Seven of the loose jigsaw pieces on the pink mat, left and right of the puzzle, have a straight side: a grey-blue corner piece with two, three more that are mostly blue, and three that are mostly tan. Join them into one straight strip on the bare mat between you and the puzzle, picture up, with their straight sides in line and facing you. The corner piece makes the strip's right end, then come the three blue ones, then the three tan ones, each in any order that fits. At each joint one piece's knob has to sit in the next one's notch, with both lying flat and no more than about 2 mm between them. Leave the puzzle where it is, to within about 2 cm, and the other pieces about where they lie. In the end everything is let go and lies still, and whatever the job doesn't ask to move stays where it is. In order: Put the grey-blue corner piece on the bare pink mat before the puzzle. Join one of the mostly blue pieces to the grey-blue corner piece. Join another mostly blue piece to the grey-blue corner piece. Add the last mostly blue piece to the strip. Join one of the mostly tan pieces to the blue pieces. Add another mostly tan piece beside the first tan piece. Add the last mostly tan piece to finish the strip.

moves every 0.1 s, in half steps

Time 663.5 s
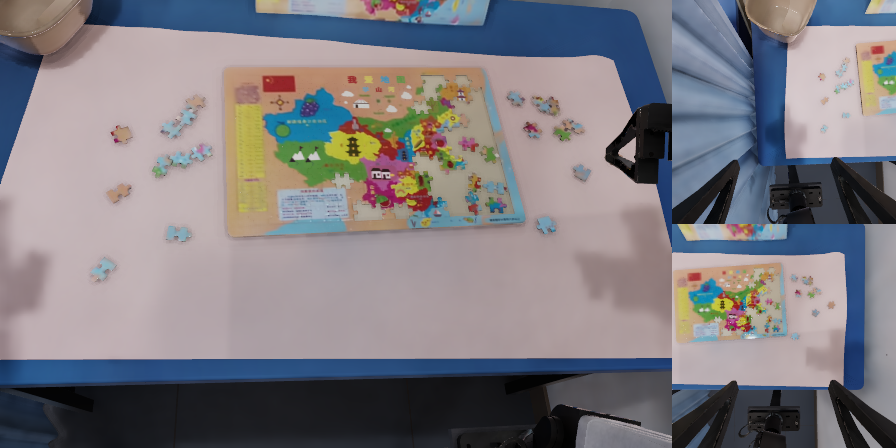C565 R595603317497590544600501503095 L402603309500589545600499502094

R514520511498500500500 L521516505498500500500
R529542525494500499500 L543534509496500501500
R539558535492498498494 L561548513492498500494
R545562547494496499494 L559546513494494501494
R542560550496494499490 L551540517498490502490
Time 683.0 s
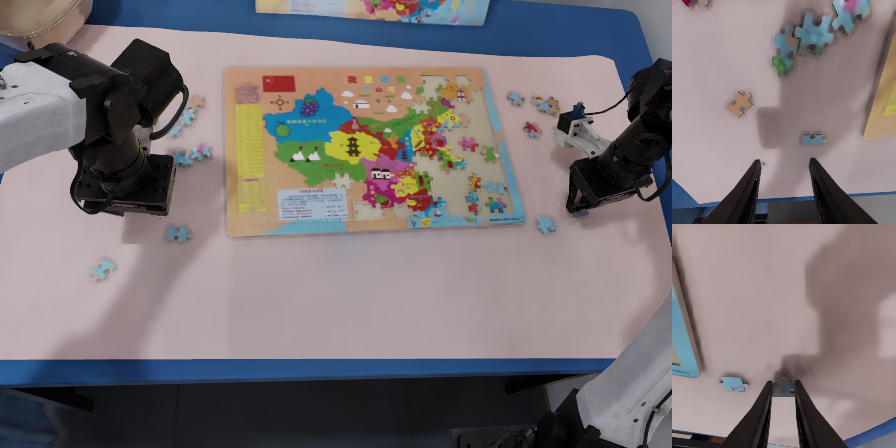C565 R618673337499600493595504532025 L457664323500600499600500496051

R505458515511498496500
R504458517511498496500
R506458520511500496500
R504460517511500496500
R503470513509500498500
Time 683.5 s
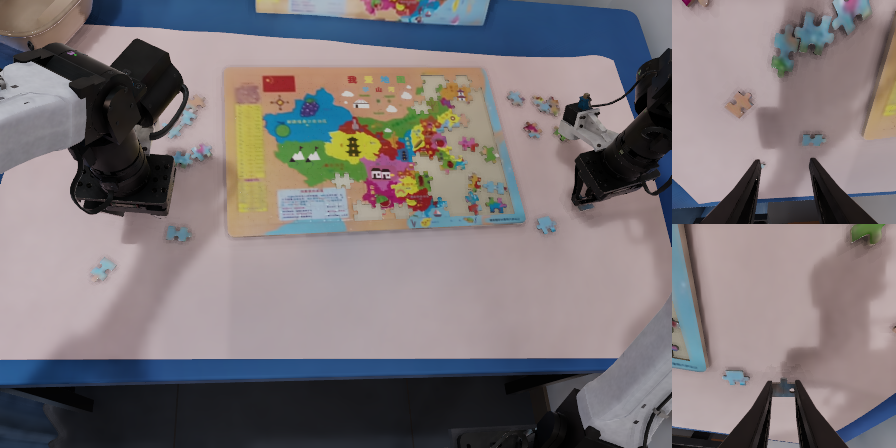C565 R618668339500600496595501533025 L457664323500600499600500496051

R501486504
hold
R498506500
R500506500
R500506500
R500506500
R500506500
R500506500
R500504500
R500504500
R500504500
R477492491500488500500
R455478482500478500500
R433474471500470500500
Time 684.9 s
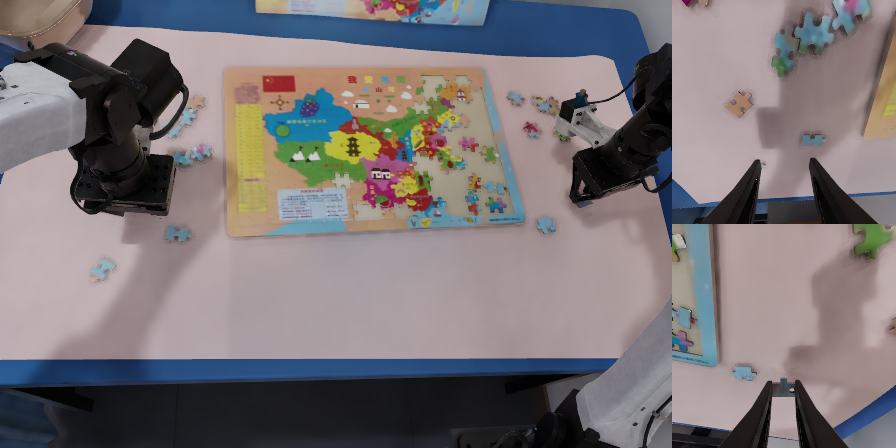C565 R615667338500600496593501538025 L457664323500600499600500496051

R422468463502464500500
R421474460502464500500
R423484459502464500500
R423494461502464500500
R424498463504466501500
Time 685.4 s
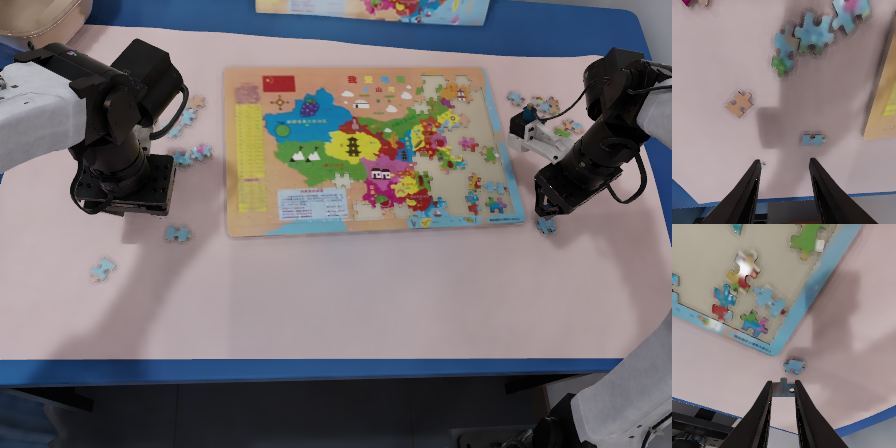C565 R598664331501600495581502558025 L457664323500600499600500496051

R425496467506466501500
R425496469506466501500
R425496469506466501500
R423498469506466501500
R423500467506466501500
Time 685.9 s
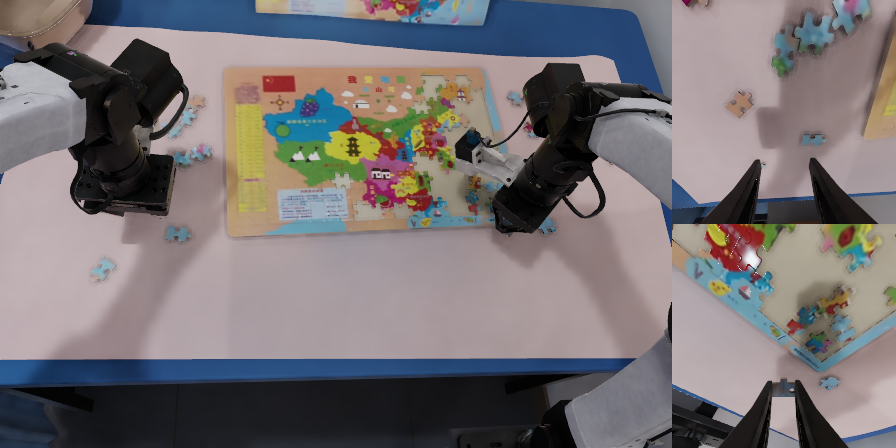C565 R582664324502600496566502575025 L457664323500600499600500496051

R423500467505466503500
R426500465503466503500
R426500465503468503500
R424502465503468503500
R424502463503468503500
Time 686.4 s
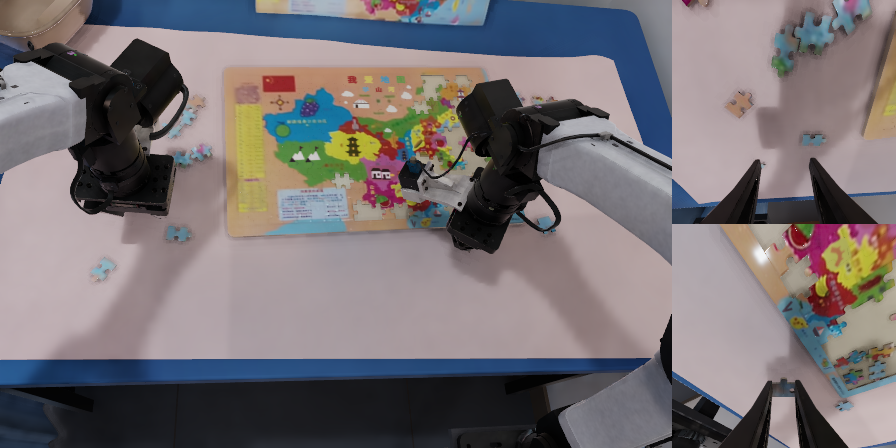C565 R565665318502600497546501589025 L457664323500600499600500496051

R424502463503468503500
R424500463503468505500
R426502463503470505500
R426502463503470505500
R424502463501470504500
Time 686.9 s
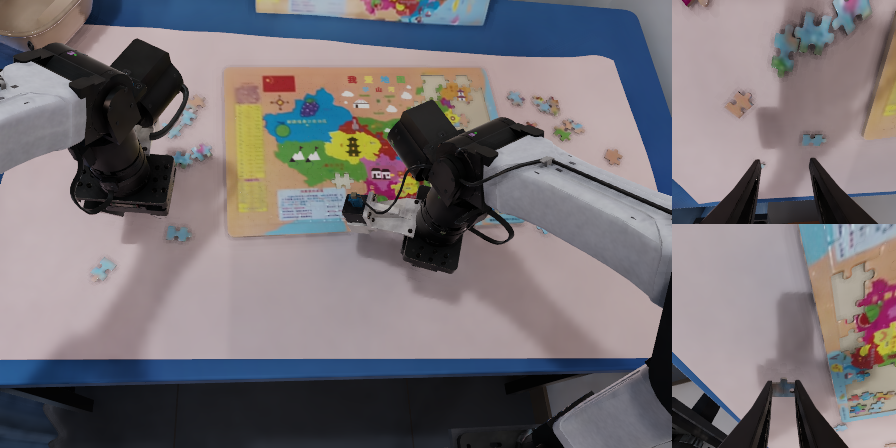C565 R549666311502600499524500597025 L457664323500600499600500496051

R424504463501470504500
R424506465501470504500
R421508468499470504500
R422512473500472502500
R427516476500474502500
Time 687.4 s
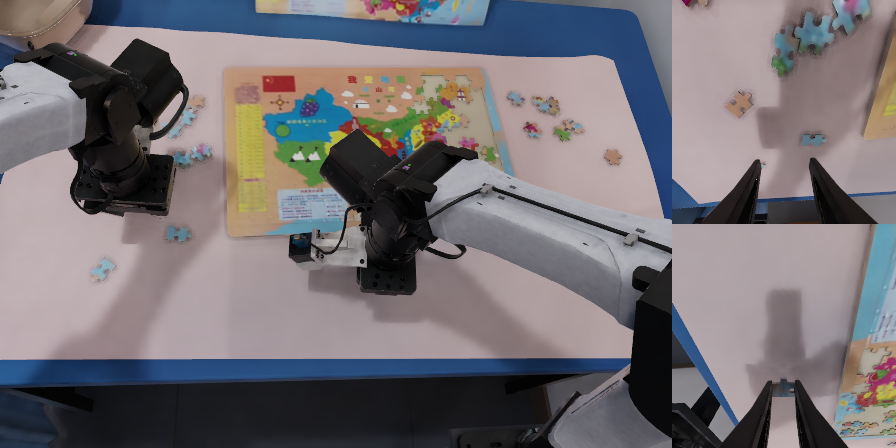C565 R534667304502600500502500600025 L457664323500600499600500496051

R445514480500480502500
R460520485500490502500
R470524489
R475526492
R479522495
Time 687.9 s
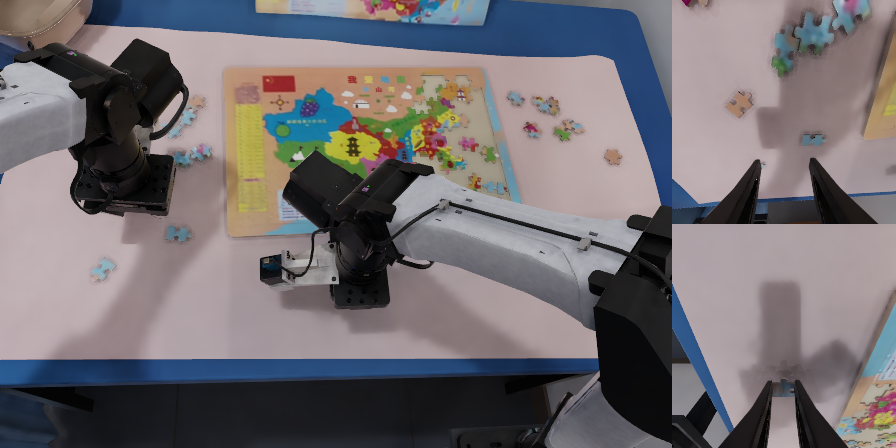C565 R527670301502600500494500600025 L457664323500600499600500496051

R486514497
R492508498
R496508499
R496510499
R496514499
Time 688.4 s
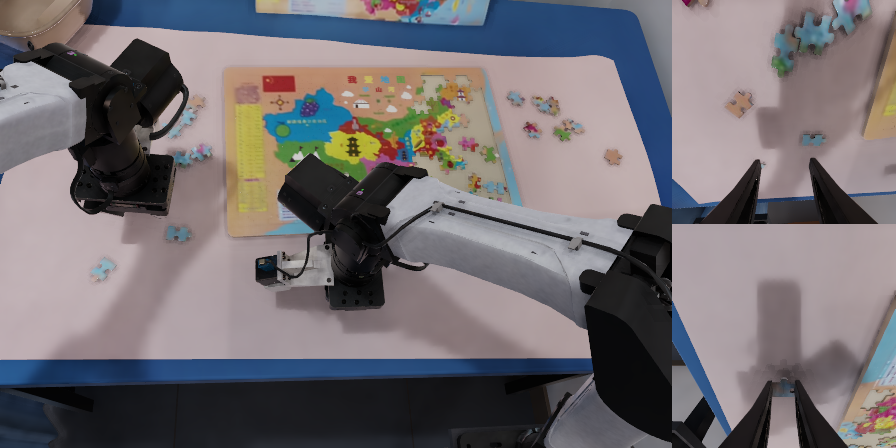C565 R526671301501600501495499600025 L457664323500600499600500496051

R498516498
R499518496
R501522494
R504526493
R506530491
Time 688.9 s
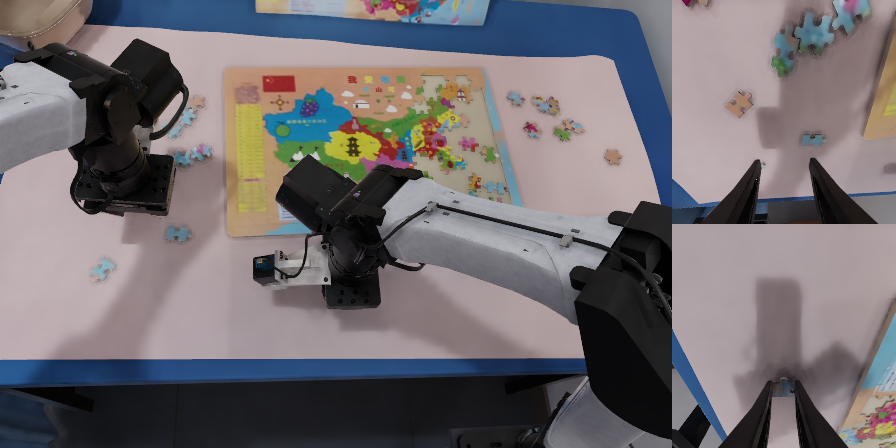C565 R525673302500600501495499600025 L457664323500600499600500496051

R506526491
R506520491
R504514491
R506514491
R506514489
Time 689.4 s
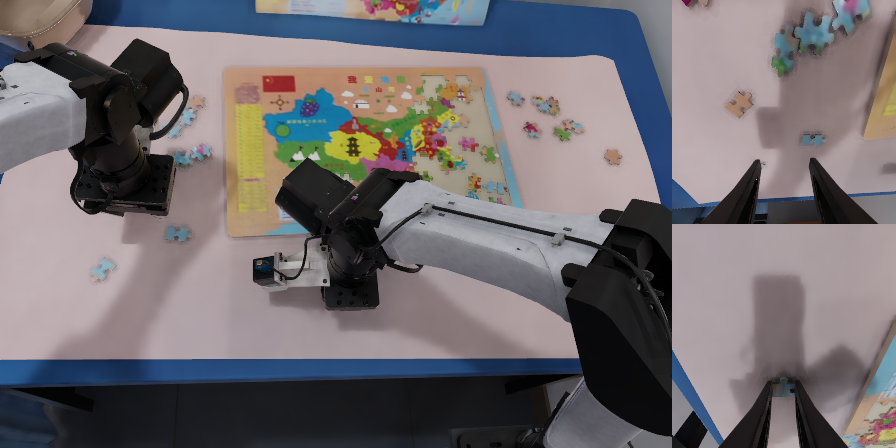C565 R525674302500600502495498600025 L457665323500600499600500496051

R506512489
R506512489
R506512489
R506512489
R506512489
R506512489
R506512489
R506512489
R506512489
R506514489
R506516489
R506516489
R506516489
R506516489
R506516489
R506516489
R506516489
R506516489
R506516489
R506516489
R506516489
R506516489
R506516489
R506516489
R503512495496500499514 L521506496
R500510500496500499509 L541514492
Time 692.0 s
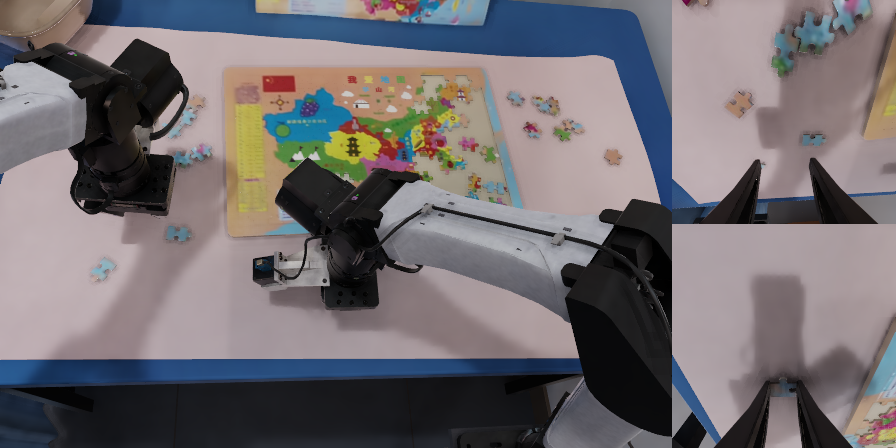C565 R524674302500600502495498600032 L457665323500600499600500496051

R500506498494500499517 L557522490
R501504494494500499511 L570522491
R501478494495500497507 L551512499
R504452493495500497500 L531500509505496497500
R506432491 L514492511505496497500
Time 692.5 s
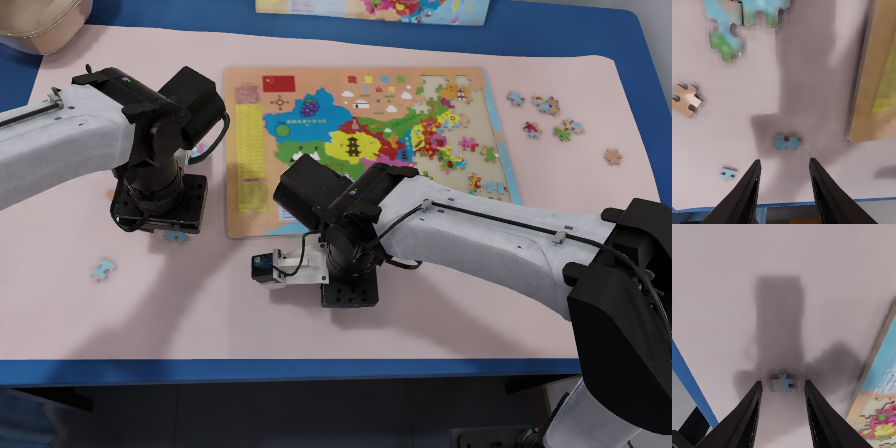C565 R524672302501600501495499600045 L466669319499600497600500494051

R508420490 L510492512504496499500
R535430497498514502500 L508494510
R558440508499530504500 L508494510
R575458521499542504500 L505496507
R587474525500548502500 L501498504
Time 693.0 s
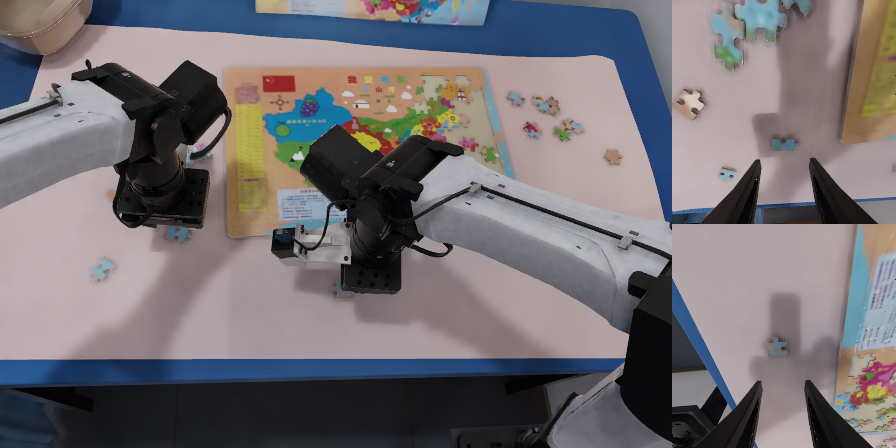C565 R532663305501600501509499600045 L467668321500600499600500496051

R587486521498548500500
R582488520500548502500
R581486522502548502500
R578484525503550503500
R576484527503548505500
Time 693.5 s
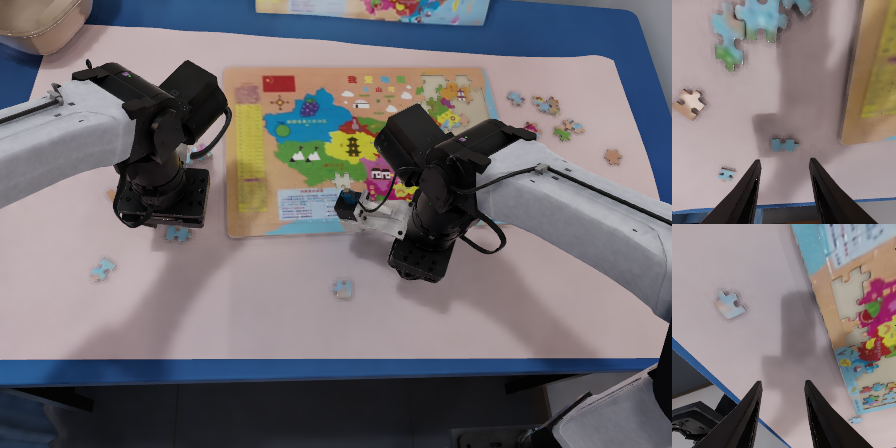C565 R549663310502600498540501592045 L467668321500600499600500496051

R576486527503548503500
R578488527503548503500
R576486527503548503500
R576486527505548503500
R576486529505548503500
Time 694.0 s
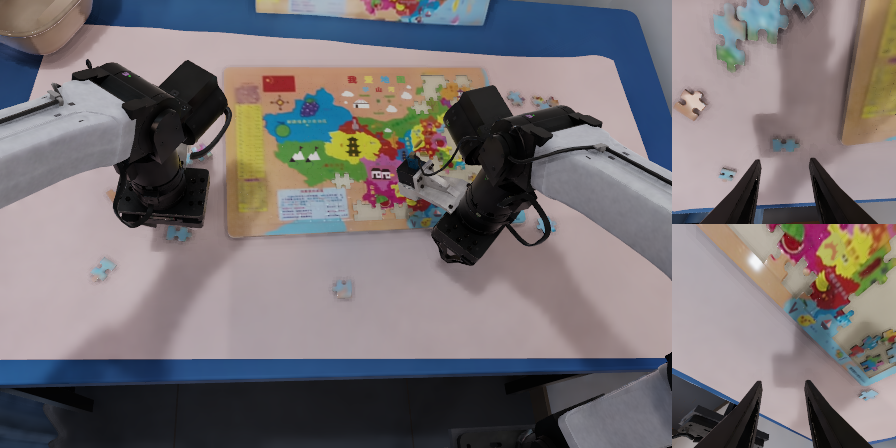C565 R565664315502600497568501574045 L467668321500600499600500496051

R576488529505548503500
R578488529505548503500
R575488533505548503500
R574488535506548501500
R573490541506548501500
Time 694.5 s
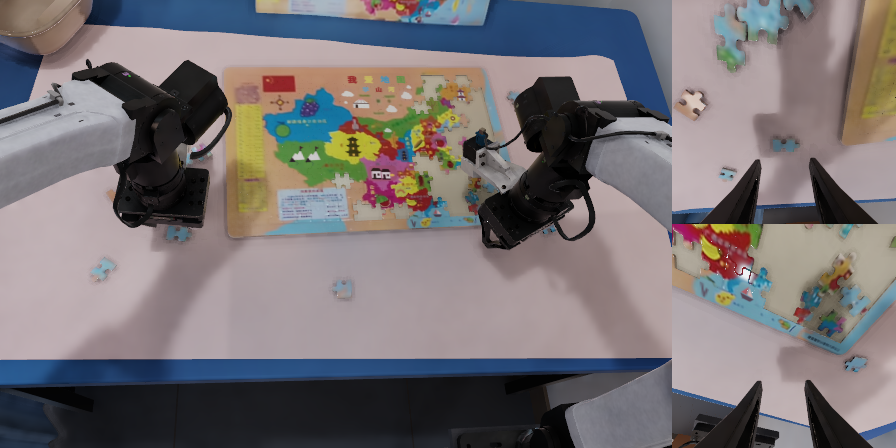C565 R581663320501600498588500548045 L467668321500600499600500496051

R573494539504548501500
R576498537504548501500
R576498537504548501500
R553496528504534501500
R545500526504530501500
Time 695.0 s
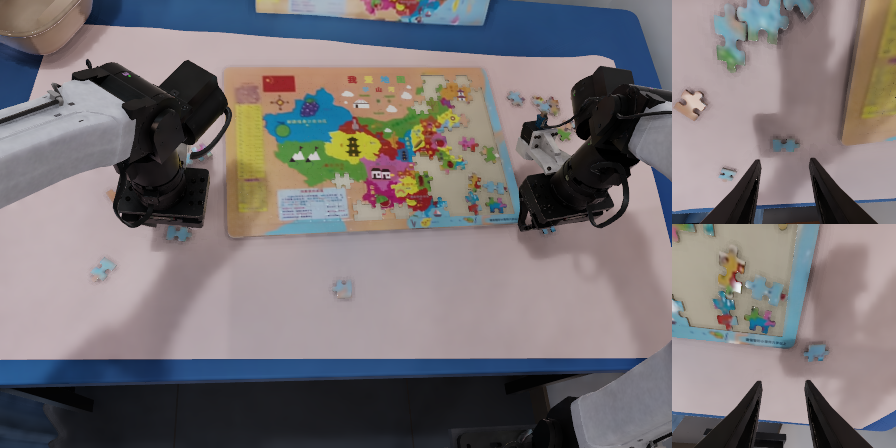C565 R595664325501600498598500521045 L467668321500600499600500496051

R540506523504528501500
R542508525504528501500
R536504522504524501500
R530504521506520501500
R522506521506518501500
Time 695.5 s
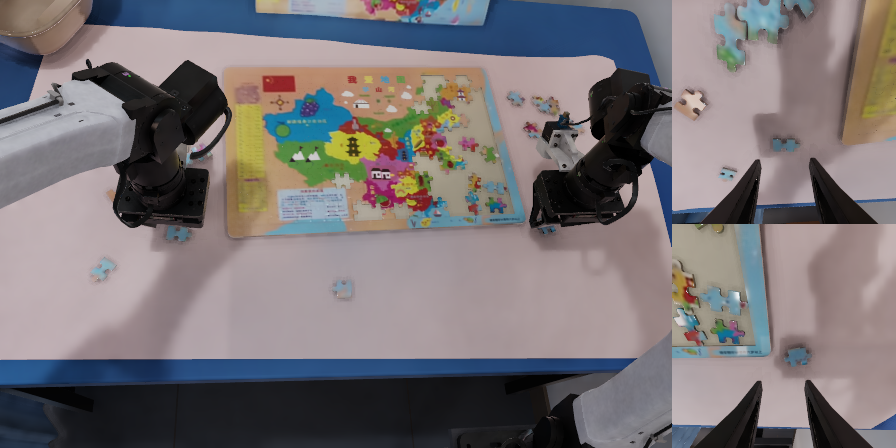C565 R601667327500600497600500507045 L467668321500600499600500496051

R520508519504518501500
R520508519504516499500
R520506519506516499500
R520504519506516499500
R520506519506516499500
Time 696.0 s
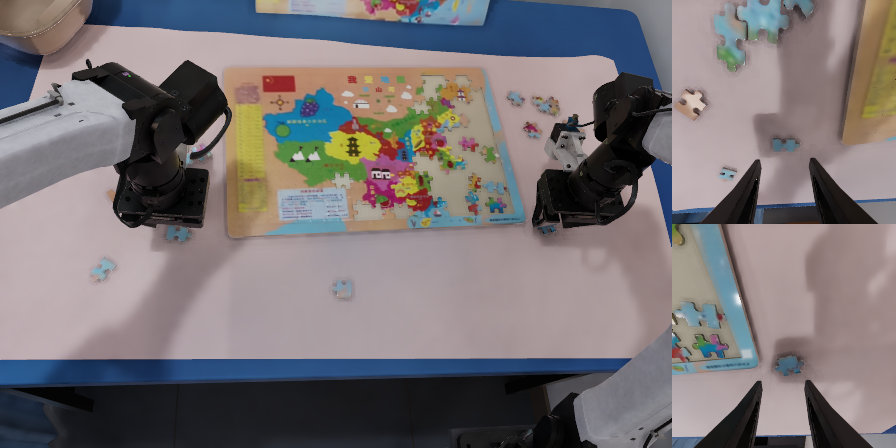C565 R604670328500600497600500499045 L467668321500600499600500496051

R519504516504512499500
R513500515504556499500
R512496513504600499500
R512492513504636499500
R510492512504656499500
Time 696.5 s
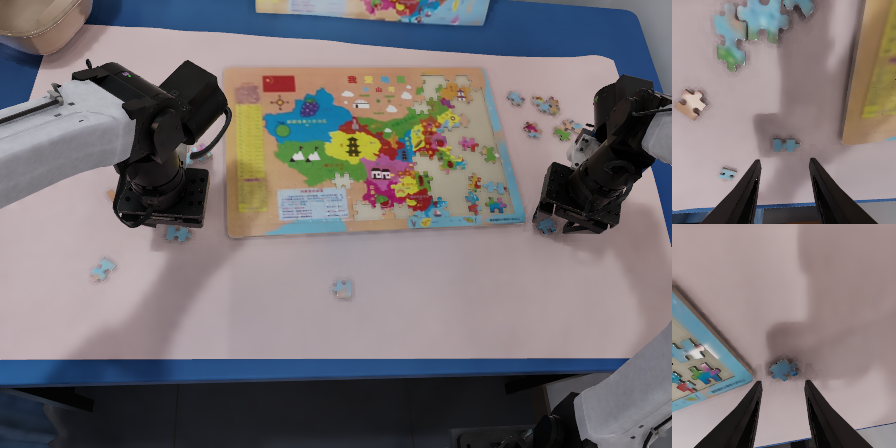C565 R604671328500600497590499456045 L467668321500600499600500496051

R510492512504664499500
R508494510502670498500
R510494510502626498500
R510494510503580497500
R512494511505542497500
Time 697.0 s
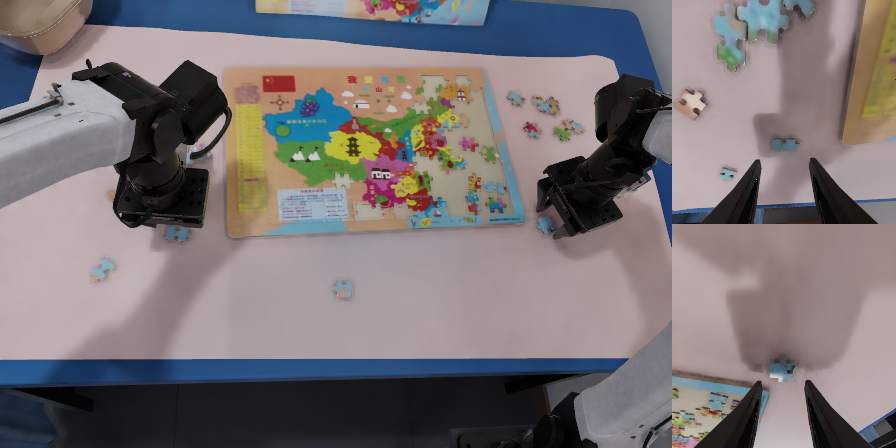C565 R604671329499600497535498406045 L467668321500600499600500496051

R512492511505522497500
R510492510502512498500
R510492508502508498500
R510494508
R508498502
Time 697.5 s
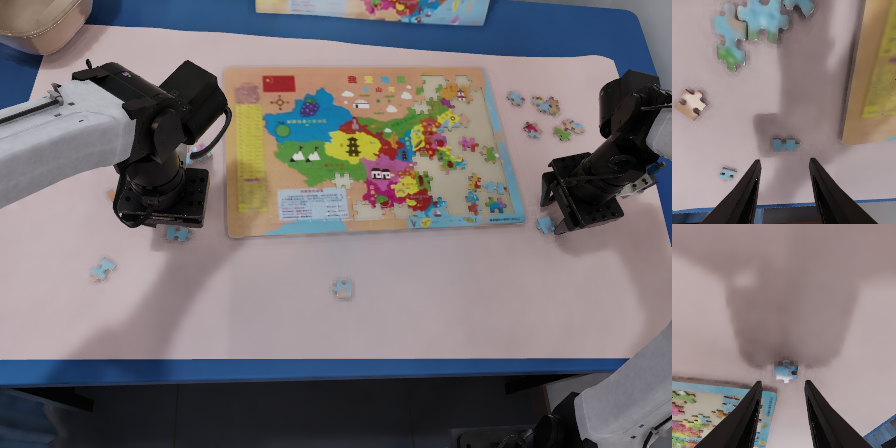C565 R605670331499600499527499404045 L467668321500600499600500496051

hold
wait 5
R505502497500496498500 L502514498500502500500
R509504496 L504524499
R509504496500494500500 L504530499500504500500
R507512497 L503532497
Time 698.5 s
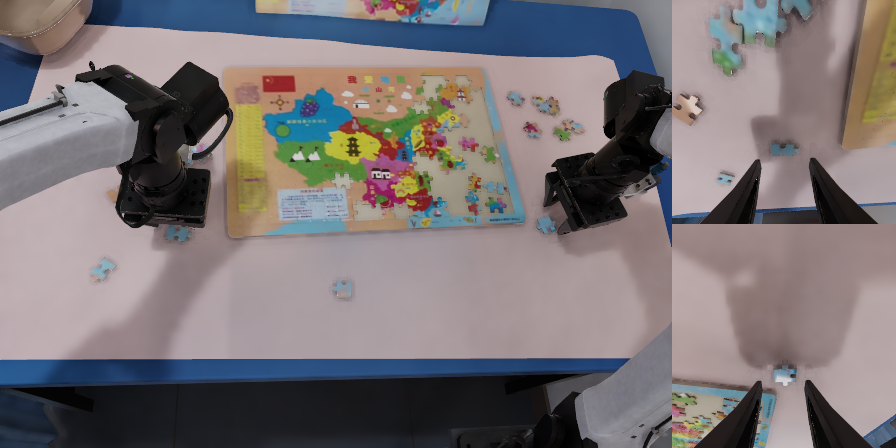C565 R606670331499600499527499404045 L467670322500600499600500496051

R504518499 L501528494
R500522498 L501524494
R499526496 L501522494
R499520496 L499520494
R499522494 L500524492
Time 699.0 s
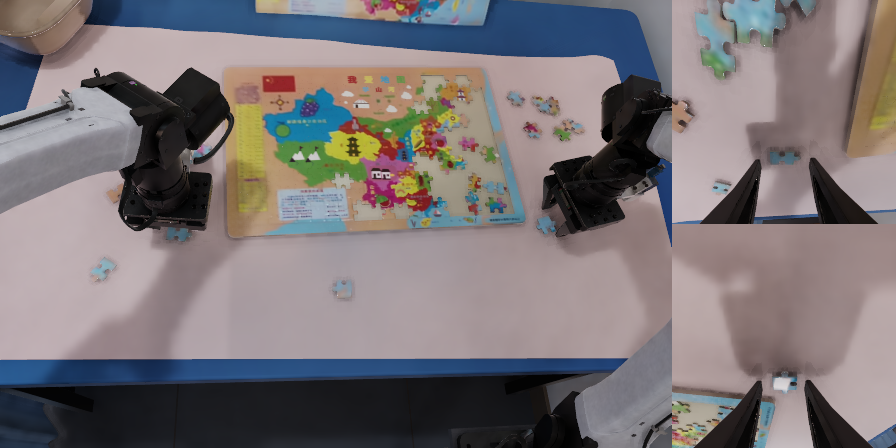C565 R606673331499600499528499404045 L467672322500600500600500496051

R499522496 L500528492
R499518494 L500526492
R497514493 L500520492
R497512493 L500514492
R498510491 L500512492
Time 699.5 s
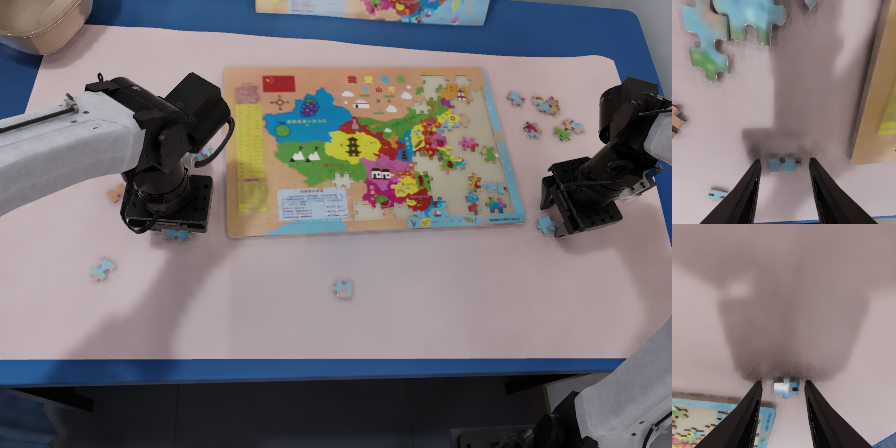C565 R606674331499600499528500404045 L467674322500600500600500496051

R498510491 L500512492
R498510491 L498512491
R499506494 L500510492
R499506494 L499506496
R499506494 L499506496
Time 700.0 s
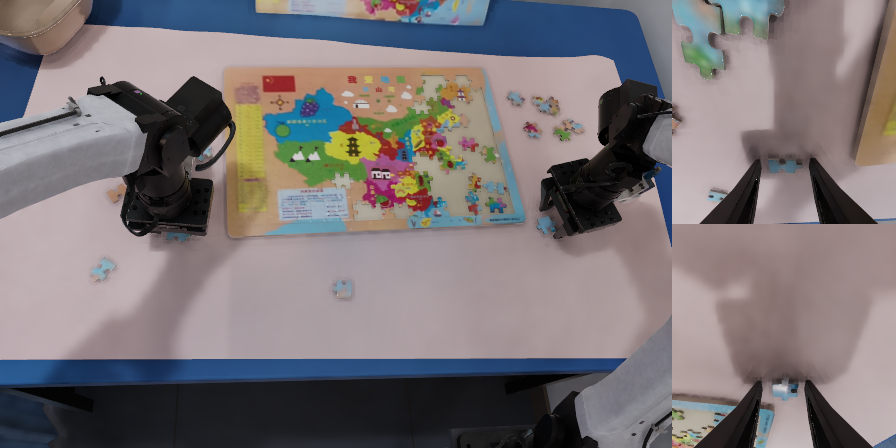C565 R606674331499600499529500404045 L467675321500600500600500495051

R499506494 L499506496
R499506496 L499504494
R499506496 L497506493
R499506494 L497506493
R499506494 L499506494
R499506496 L499504494
R499506494 L499504494
R499506494 L499504494
R498500498498500500474 L498500498498500500476
R500496500498500500474 L500496500498500500476
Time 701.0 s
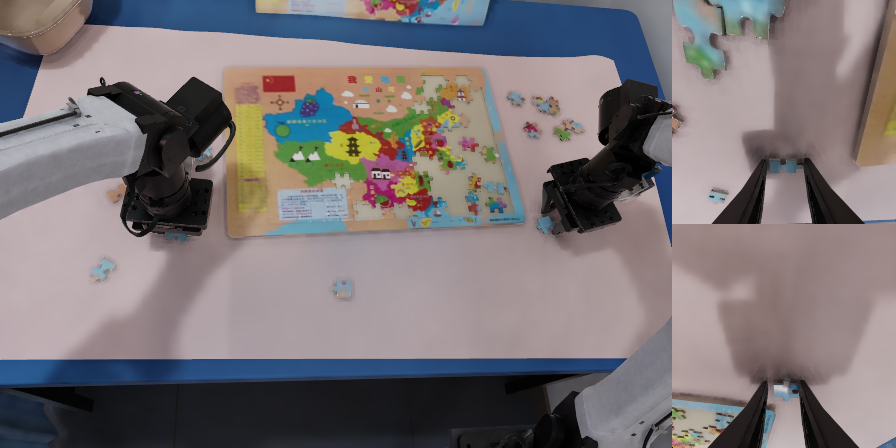C565 R606674331499600500529500404029 L467675321499600500600501494036

R500496500498500500486 L500496500498500500488
R500496498498500500495 L502496502498500500495
R500474498498500500495 L502476502498500500495
R500452498498500500495 L502456502498500500495
R500448500498500500505 L502462502498498498505
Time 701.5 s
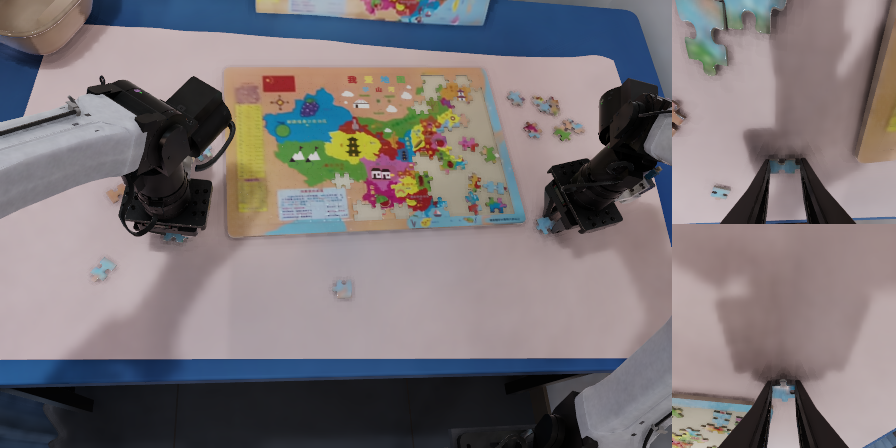C565 R606673330499600498529498404025 L467674321498600499600502494032

R501446504 L505472507
R501456504 L503480505503458497500
R501462504 L503480507503416497500
R502464509505500497500 L503480507502382498500
R504466511507500497500 L503480507502364498500
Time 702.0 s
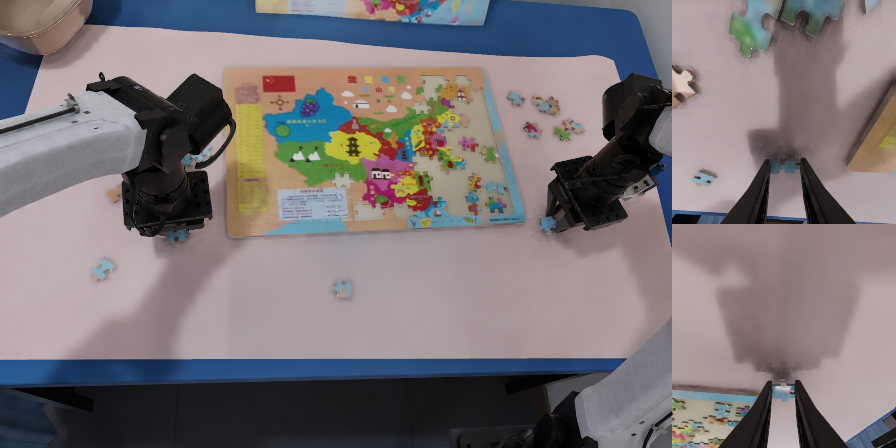C565 R606671330498600495529496404025 L467673321499600498596502527032

R503466513509500496500 L503496507503396497500
R504468511507500495500 L503512507502432498500
R504470511507500497500 L503512507502462498500
R502480509 L503504507502478498500
R502492502 L505500507502486498500
